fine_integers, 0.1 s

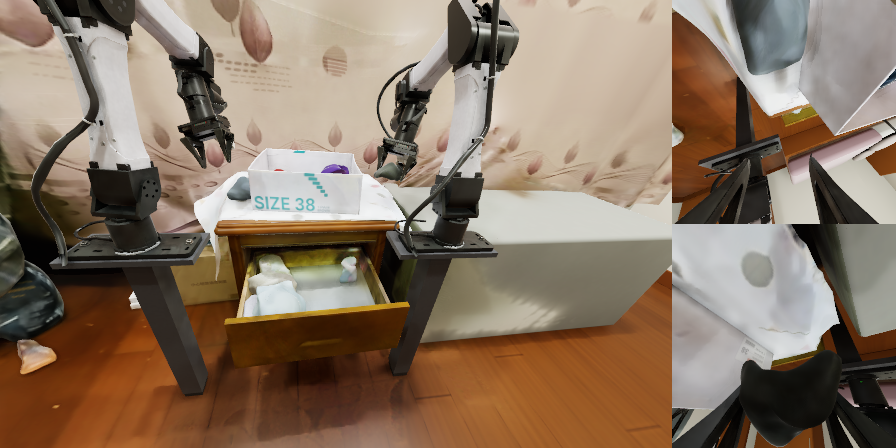R 249 -252 346, -30 31 -90, -60 -80 -8, 68. L 211 220 379, -39 -26 -88, -9 -94 32, 59. Camera -410 9 548, 86 -14 -49, -13 -99 7
24908,-25203,34637,-27337,8825,5737,6754,21079,21960,37905,27778,-2151,-5528,5946

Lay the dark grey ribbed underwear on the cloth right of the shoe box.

28655,-23049,31373,-25697,11074,6873,6326,21097,21970,37883,27782,-2144,-5520,5964
